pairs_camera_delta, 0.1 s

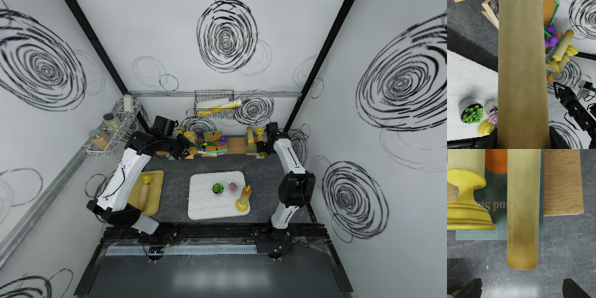R 260 6 872, 2 23 97, 100 4 -3, 74. L -154 -1 664, 49 12 86, 52 -84 -18, 40. Camera 885, 0 -63 -78

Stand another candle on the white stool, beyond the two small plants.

R: position x=+0 y=+0 z=+0 rotation rx=+0.1 ry=+0.0 rz=+0.0 | L: position x=+31 y=+24 z=-15 rotation rx=-22.2 ry=+7.3 rz=-13.4 grip=-16
